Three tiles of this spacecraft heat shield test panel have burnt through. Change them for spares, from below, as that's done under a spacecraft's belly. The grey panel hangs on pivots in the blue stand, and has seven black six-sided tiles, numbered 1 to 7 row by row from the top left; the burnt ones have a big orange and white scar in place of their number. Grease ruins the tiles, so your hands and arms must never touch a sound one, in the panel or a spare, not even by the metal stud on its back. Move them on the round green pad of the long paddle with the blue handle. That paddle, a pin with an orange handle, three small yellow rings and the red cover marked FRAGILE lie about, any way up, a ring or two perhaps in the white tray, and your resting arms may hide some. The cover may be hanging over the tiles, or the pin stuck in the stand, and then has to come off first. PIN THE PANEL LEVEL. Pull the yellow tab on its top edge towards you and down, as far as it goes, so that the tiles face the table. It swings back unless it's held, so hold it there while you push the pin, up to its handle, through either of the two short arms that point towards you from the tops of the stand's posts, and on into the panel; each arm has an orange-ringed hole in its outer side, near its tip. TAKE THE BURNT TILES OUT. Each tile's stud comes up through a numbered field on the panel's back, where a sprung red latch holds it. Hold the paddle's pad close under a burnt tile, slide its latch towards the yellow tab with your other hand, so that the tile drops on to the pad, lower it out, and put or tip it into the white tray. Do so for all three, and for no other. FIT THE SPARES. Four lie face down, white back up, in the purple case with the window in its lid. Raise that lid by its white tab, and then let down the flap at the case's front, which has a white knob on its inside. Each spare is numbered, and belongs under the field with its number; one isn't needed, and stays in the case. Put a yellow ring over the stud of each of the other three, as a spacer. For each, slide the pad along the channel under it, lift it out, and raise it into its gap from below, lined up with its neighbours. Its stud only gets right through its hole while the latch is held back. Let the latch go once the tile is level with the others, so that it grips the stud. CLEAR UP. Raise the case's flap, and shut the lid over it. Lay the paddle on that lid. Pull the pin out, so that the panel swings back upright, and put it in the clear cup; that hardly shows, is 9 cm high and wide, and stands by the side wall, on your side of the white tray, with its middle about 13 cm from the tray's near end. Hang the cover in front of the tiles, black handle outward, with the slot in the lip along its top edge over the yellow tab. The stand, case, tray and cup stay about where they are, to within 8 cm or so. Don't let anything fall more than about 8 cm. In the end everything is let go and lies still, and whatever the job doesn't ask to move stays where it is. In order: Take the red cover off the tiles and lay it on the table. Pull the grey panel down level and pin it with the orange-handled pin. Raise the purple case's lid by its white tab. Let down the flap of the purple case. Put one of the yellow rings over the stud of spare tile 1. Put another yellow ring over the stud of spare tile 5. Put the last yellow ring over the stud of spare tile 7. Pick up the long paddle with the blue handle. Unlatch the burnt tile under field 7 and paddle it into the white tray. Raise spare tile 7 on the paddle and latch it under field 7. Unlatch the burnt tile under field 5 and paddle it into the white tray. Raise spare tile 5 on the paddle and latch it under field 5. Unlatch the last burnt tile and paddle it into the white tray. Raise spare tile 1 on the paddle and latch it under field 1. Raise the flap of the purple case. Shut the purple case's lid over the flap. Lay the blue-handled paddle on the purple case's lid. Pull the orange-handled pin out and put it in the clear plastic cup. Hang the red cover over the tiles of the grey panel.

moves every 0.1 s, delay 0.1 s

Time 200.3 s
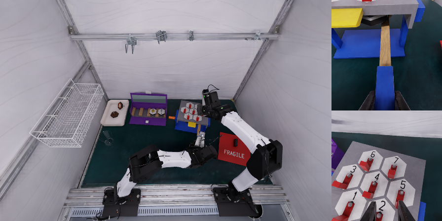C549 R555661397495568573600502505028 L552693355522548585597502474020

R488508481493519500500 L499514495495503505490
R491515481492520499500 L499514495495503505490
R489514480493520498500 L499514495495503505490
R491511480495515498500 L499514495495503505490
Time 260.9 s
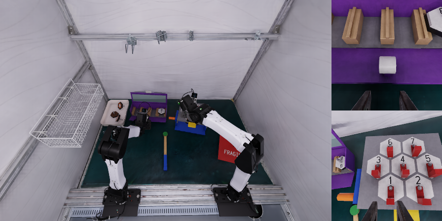C549 R537661389511571570597507478025 L463711407506566575600499493032

L500503497
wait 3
L502501504
L502503508499500500500
L503505514
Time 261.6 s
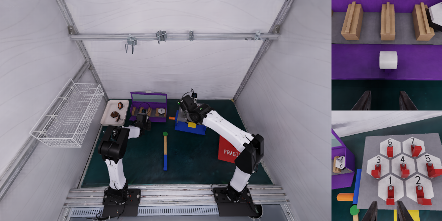C549 R537661389511571570597507478025 L462712406506567574600499493032

L504504521
L504498522499501500500
L503494520
L502487518
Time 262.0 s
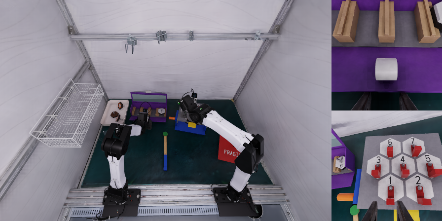C549 R537661389511571570597507478025 L463715410505569572600500493032

L503480518
L504475520503501500500
L504474522504501499500
L503475524504501499500
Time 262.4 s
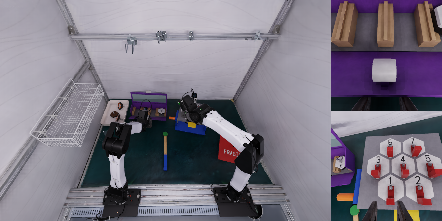C549 R537661389511571570597507478025 L464713412505571571600500493032

L502479523503501499500
L502485522
L501489520
L500492515
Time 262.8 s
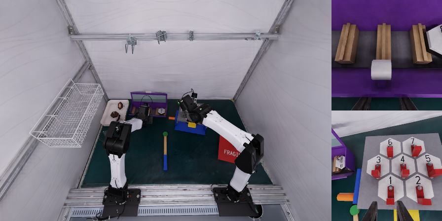C549 R537661389511571570597507478025 L465708418505569572600500493032

L499494514
L499495514501501500500
L499495516
L498493516503501500500
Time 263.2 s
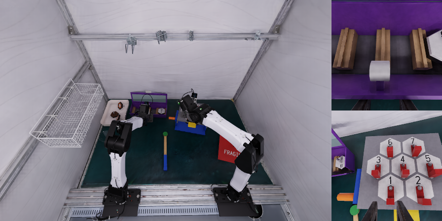C549 R537661389511571570597507478025 L466708421505569572600500493032

L498492517503501500500
L498490518504500500500
L498490517504501500500
L498491513503501500500
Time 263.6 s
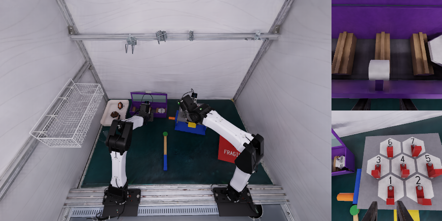C549 R537661389511571570597507478025 L466709423505569572600500493032

L498491511
L498491510
L498491510
L498492509
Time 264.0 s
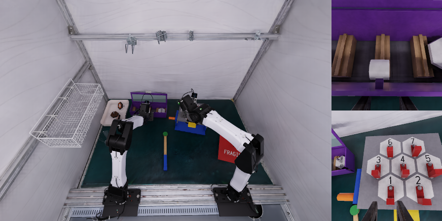C549 R537661389511571570597507478025 L466708424505568573600499493032

L498492508
L498494505
L500497503
L500497503
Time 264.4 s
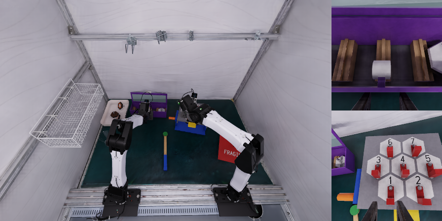C549 R537661389511571570597507478025 L466707425506568573600499493032

L500497503
L500497503
L500497503
L500497503
L500497503
L500497502
L500497502
L500497502
L500497502
L500497502
L501496495
L501494488
L500489479500500500500
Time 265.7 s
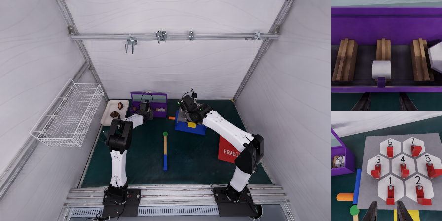C549 R537661389511571570597507478025 L466707426506568573600500492032

L499483470498500500500
L500469471497500501500
L501460476496501501500
L501460491497501501507
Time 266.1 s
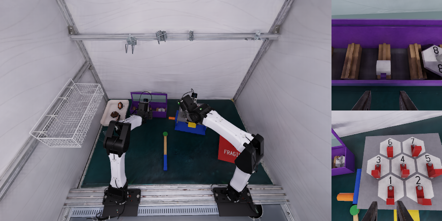C549 R537661389511571570597507478025 L465699424507564577600499492032

L500461505499500502507
L502461518502501502512
L501466525502500502509
L501477529501500502513
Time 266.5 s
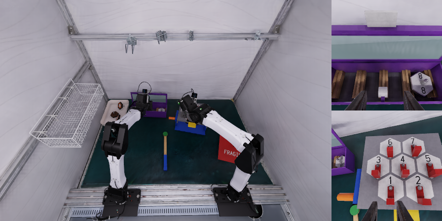C549 R537661389511571570597507478025 L467678432508553584600499491045

L501489529498500502509
L501503523494500502510
L502508518493501502506
L502517508490501502500
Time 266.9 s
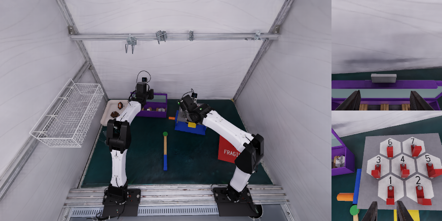C549 R537661389511571570597507478025 L467663446508541591600499492060

L503525501489501502500
L503530497488501502500
L503531497488500502500
L503530497488500501500
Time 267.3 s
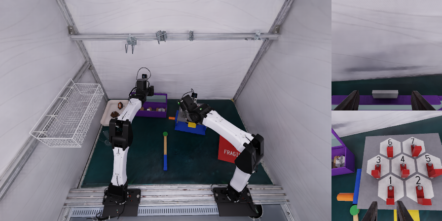C549 R537661389511571570597507478025 L467661451508540591600500492061

L502528494488500501500
L502528491489501501500
L502528490489501501500
L502527490489501501500
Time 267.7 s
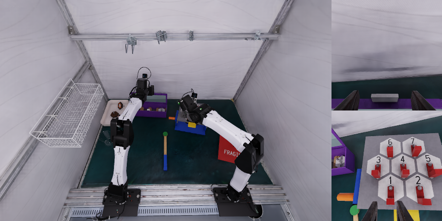C549 R537661389511571570597507478025 L467661452507540591600500492061

L502527490489500501500
L502525490490500501500
L503522492492500501500
L503517494494500500500
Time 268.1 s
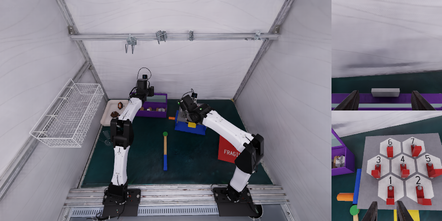C549 R537661389511571570597507478025 L467664451507545589600500492061

L502513496496500500500
L501508498
L501503499
hold
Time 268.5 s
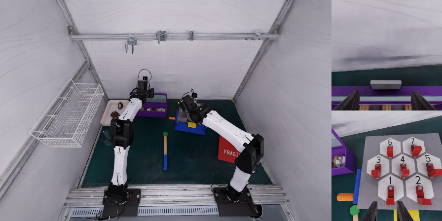C549 R537661389511571570597507478025 L466668450507549587600501492061

L500498501
L500498501
L500498501
L500498501
L500498501
L500498501
L500498501
L500498501
hold
L501500505
L501502509
L501505515502500500500
L502504518
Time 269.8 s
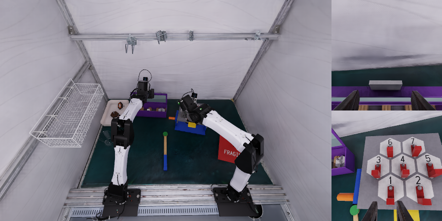C549 R537661389511571570597507478025 L467671451506550587600500492061

L502499516504500499500
L502495514504500499500
L501491509504500499500
L501490506
